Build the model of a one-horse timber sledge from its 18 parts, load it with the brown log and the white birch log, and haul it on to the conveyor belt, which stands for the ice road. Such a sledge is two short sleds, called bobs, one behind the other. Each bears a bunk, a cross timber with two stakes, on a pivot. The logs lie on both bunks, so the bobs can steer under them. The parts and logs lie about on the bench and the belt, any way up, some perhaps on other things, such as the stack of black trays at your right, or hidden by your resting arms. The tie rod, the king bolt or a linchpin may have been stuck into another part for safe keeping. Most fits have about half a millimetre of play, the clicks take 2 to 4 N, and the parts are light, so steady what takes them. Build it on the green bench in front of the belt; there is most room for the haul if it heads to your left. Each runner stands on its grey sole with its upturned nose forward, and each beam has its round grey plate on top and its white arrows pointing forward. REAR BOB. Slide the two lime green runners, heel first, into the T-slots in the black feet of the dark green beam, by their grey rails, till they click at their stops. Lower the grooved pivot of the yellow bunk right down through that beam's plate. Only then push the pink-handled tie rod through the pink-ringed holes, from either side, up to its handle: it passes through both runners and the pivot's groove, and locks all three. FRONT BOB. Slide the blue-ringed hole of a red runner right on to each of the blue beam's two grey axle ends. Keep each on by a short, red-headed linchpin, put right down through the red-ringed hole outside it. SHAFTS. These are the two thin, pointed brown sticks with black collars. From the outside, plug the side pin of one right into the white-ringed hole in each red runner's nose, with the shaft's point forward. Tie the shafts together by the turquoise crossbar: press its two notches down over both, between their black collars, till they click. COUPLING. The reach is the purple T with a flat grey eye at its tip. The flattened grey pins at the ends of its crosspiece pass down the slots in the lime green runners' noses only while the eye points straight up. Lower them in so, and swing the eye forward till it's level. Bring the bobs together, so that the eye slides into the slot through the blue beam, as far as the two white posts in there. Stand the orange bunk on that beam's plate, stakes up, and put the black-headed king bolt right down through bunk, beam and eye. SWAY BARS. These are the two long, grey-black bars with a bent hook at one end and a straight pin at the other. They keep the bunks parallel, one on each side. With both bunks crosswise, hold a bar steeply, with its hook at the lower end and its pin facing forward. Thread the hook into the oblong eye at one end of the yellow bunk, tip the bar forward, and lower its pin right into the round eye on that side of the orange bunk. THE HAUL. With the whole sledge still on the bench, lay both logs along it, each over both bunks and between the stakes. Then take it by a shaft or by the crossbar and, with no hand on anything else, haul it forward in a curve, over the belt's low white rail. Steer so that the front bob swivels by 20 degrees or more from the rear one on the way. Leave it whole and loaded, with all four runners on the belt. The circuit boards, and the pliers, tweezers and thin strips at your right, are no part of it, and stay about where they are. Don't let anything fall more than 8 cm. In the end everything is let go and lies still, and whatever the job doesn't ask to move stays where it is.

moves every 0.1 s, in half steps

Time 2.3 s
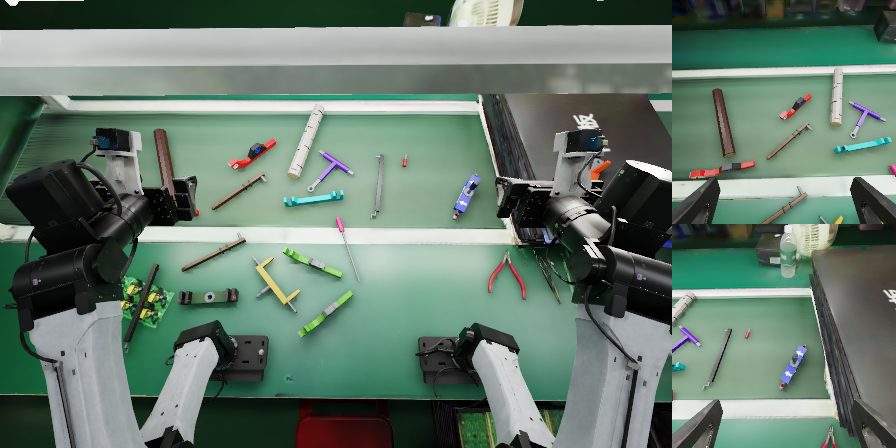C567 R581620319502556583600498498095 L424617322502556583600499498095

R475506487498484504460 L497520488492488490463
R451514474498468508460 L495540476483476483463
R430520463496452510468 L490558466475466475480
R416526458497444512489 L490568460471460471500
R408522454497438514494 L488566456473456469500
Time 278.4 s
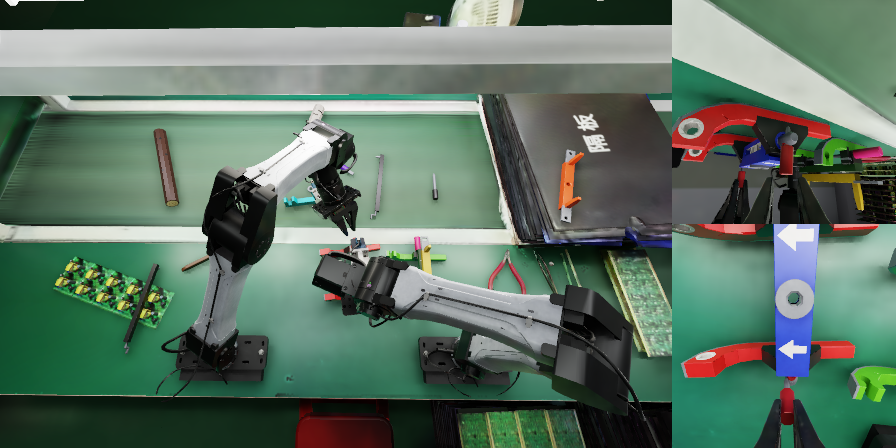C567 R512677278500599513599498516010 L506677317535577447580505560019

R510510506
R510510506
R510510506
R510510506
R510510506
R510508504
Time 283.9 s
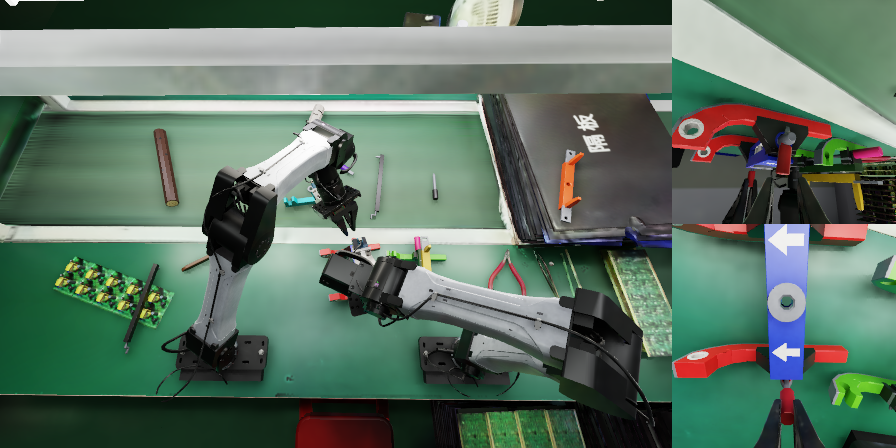C567 R516678279501599515597495524010 L506677317535577447580505560019

R500510502
R500506502
hold
hold
hold
R502504500
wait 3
R498508500
R496514502
R498518500498502498491
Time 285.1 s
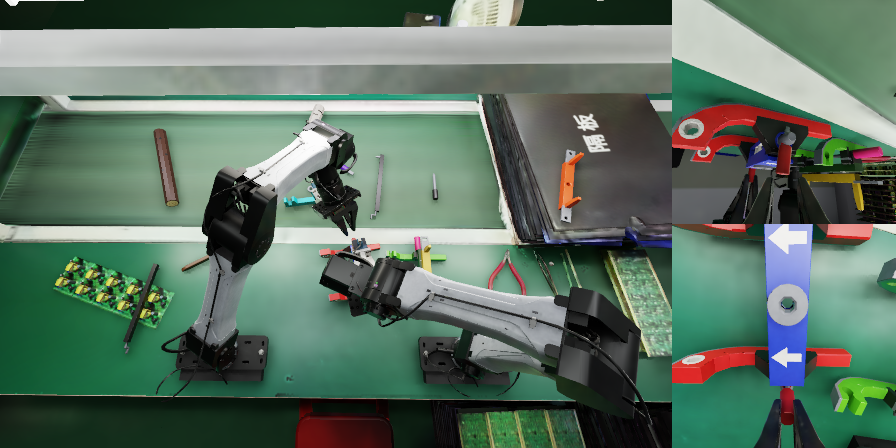C567 R516680279502599515597495525010 L506677317535577447580505560019

R502520500498502498491
R502516498498502498491
R502512498
R500508500
R498502500
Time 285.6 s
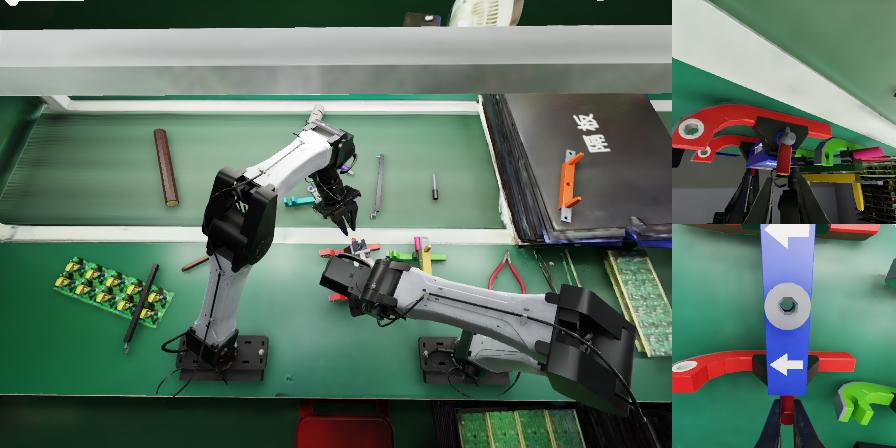C567 R516682279502599515597494524010 L506677317535577447580505560019

R496500502
hold
hold
R496500502
R496500502
R496500502
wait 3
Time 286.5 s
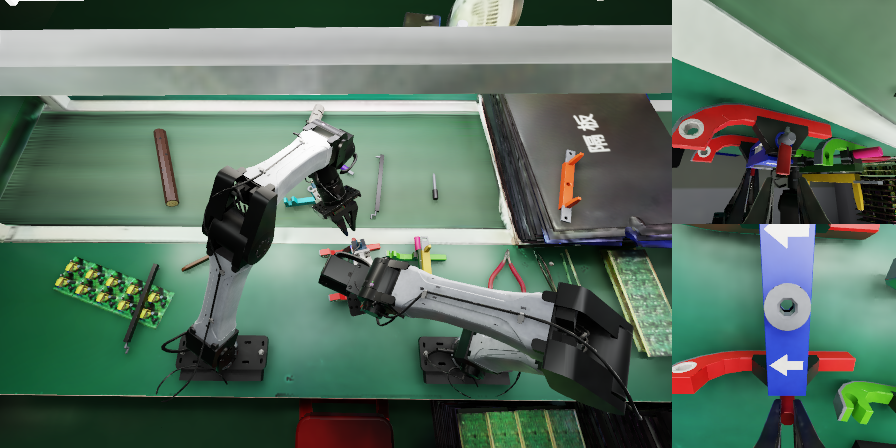C567 R516682279503599514597494524010 L506677317535577447580505560019

hold
R508500496500500498516
R516502491498500494516
R516482489498500494514
R513460487
R500440492500500500500
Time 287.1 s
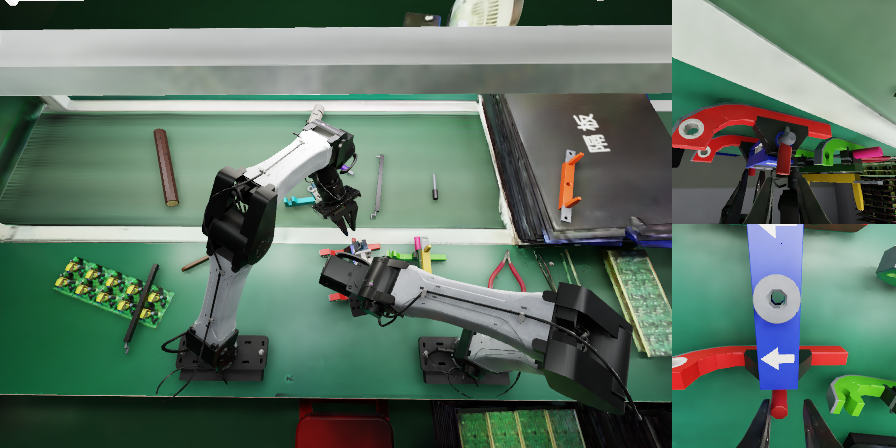C567 R518680278506599512597491524025 L506677317535577447580505560019

R486424499504498508500
R490442498504500510500
R500464494502498506500
R506482492
R504486492
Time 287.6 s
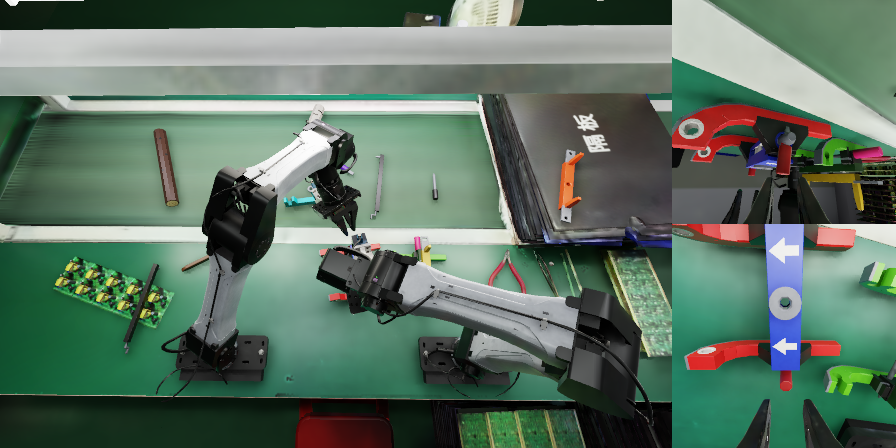C567 R516674279503599514597493523025 L506677317535577447580505560019

R500486494
R498486494
R498488496
R496490498
R496494500
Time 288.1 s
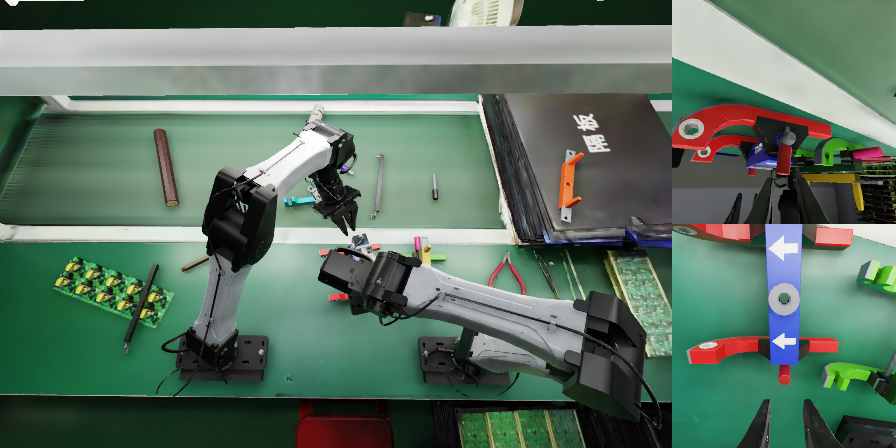C567 R516672279502599514597494524025 L506677317535577447580505560019

R496496500
hold
hold
hold
hold
L476504509512512499521
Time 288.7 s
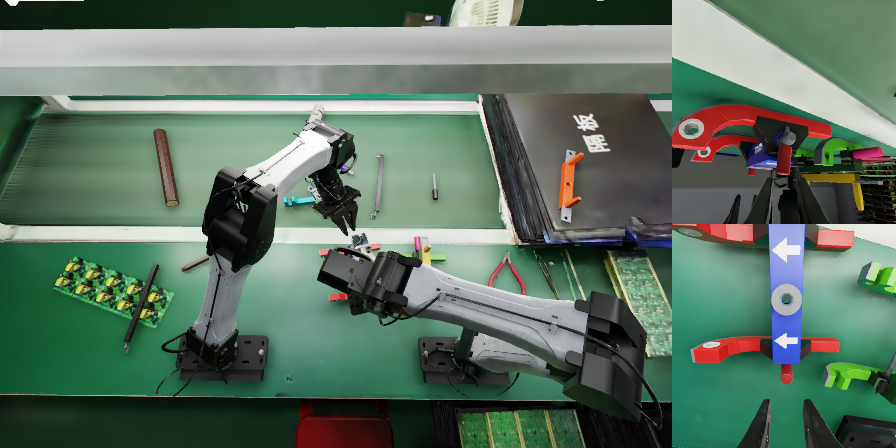C567 R516672279502599514597495524025 L506677317535578447580505560023

L451506520524524497521
R504502490494494498500 L429508529534532496512
R505504482490488496500 L420502538542538494500
R504506506476490491533 L420494544548542492500
R502508536463496488533 L424496543550546492500
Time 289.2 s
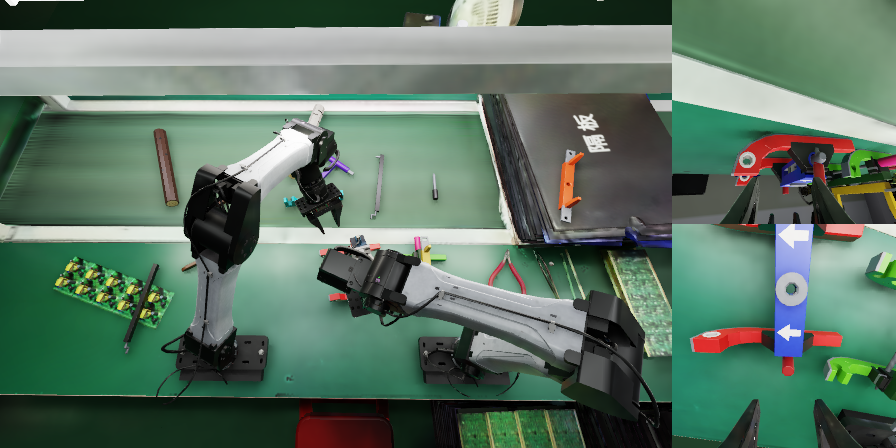C567 R516671278503600508596495527049 L493679321528585455589495546039

R497510560455500484518 L424500543550548492500
R501516562449498482500 L424504545550548494500
R496516554453496484500 L430502545546546494500
R492518552461498488500 L436500547546544494500
R492516544470500491500 L450498542540538494500
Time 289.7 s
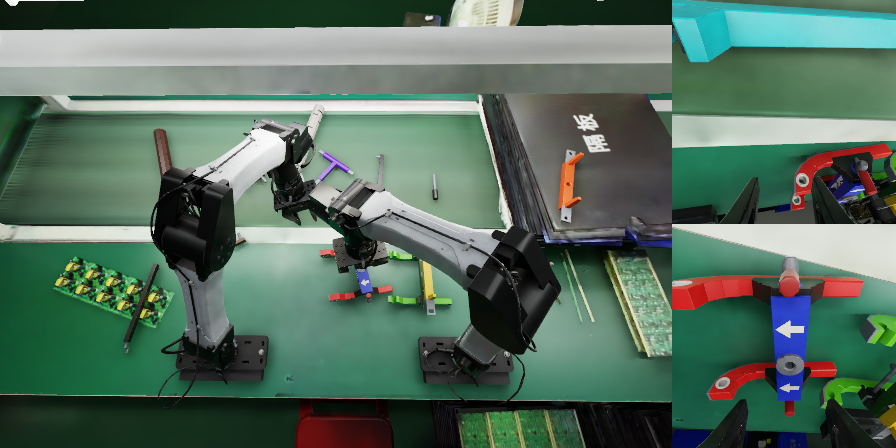C567 R511673295509598485597494524058 L479681327522592468596484521039

R503512520478498493500 L444500543542540494500
R512508499484498495500 L438498547546542494500
R515506487486496495500 L430498549550546494500
R513508487490498494500 L428496555552548494500
R512508491492500494500 L431494559554550494500
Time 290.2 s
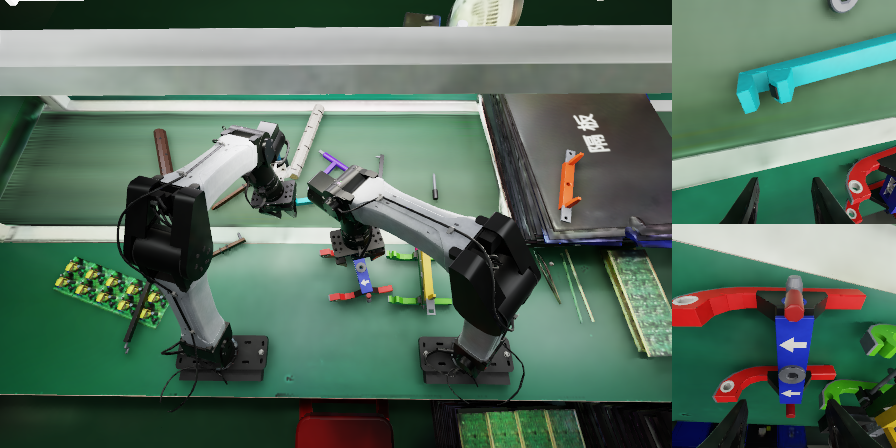C567 R511673297510597480597495525058 L465682331521596483597478495039

R512510493492500494500 L431496559554550494500
R510510496492500494500 L432494557554550496500
R508508498494500496500 L432494557554552496500
R504504498 L435490559556552496500
L435490559556552496500
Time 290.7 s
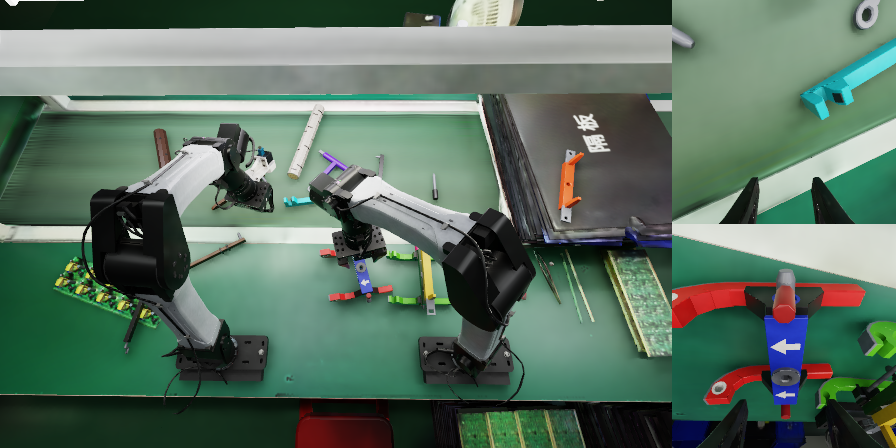C567 R512674296513596476597493525058 L450683338523597501592479466039

L436488557554552494500
L438486557554552494500
L440486555554552494500
L442484553554552494500
L446482550554550492500
